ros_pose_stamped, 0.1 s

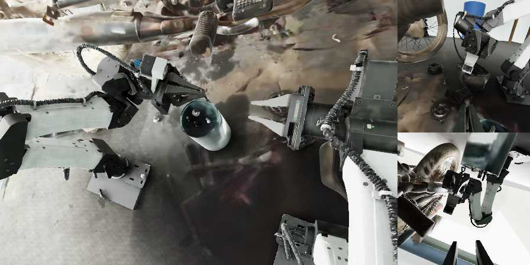R 198 -100 244, -3 99 -13, -94 -7 -32, 22. L 220 38 210, 11 -99 2, -99 -10 9, 4. Camera 49 -192 712, 16 37 -92, 33 -90 -30
right_pose: {position: {x: 0.1980, y: -0.0999, z: 0.2443}, orientation: {x: -0.620, y: 0.428, z: 0.390, w: 0.530}}
right_gripper: {position: 0.0221}
left_pose: {position: {x: 0.2202, y: 0.0382, z: 0.2103}, orientation: {x: 0.541, y: -0.444, z: 0.509, w: 0.502}}
left_gripper: {position: 0.0042}

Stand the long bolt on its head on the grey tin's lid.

left_pose: {position: {x: 0.2014, y: 0.0454, z: 0.2198}, orientation: {x: 0.435, y: -0.532, z: 0.529, w: 0.498}}
left_gripper: {position: 0.0000}
